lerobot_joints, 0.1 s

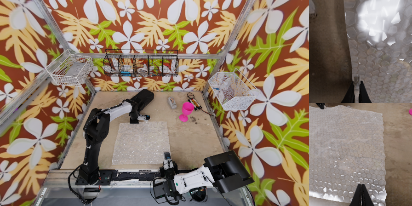R joints 103 82 24 -36 56 95, 98 -126 42, 81 15 -57, 19 -98 0, 0. L joints -29 128 98 -58 -1 58, 375 95 17, 2 0 -100, -100 -3 -2, 8. Camera -47 -56 796, 63 0 -78, 0 -100 0
{"right_j1.pos": 103.1, "right_j2.pos": 82.2, "right_j3.pos": 23.9, "right_j4.pos": -36.0, "right_j5.pos": 55.9, "right_j6.pos": 95.4, "right_grip.pos": 0, "left_j1.pos": -29.4, "left_j2.pos": 128.0, "left_j3.pos": 97.6, "left_j4.pos": -58.0, "left_j5.pos": -0.8, "left_j6.pos": 58.2, "left_grip.pos": 9}

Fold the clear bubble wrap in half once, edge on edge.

{"right_j1.pos": 103.1, "right_j2.pos": 82.3, "right_j3.pos": 23.9, "right_j4.pos": -36.0, "right_j5.pos": 55.9, "right_j6.pos": 95.4, "right_grip.pos": 1, "left_j1.pos": -29.3, "left_j2.pos": 128.3, "left_j3.pos": 97.4, "left_j4.pos": -58.5, "left_j5.pos": -0.3, "left_j6.pos": 58.1, "left_grip.pos": 0}
